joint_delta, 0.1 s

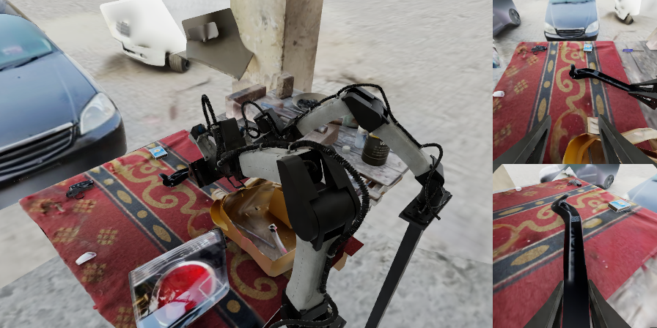R joints 23 143 103 2 -28 -21, 551 13 46, 46 71 -54, 84 -54 1, 33. L joints -15 89 61 -9 -12 -9, 447 228 191, 81 1 -59, 1 -100 -1, 65. Camera -166 640 758, 58 -55 -60, -69 -73 0

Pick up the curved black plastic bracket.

R517443408622624606493 L499497508508502504499
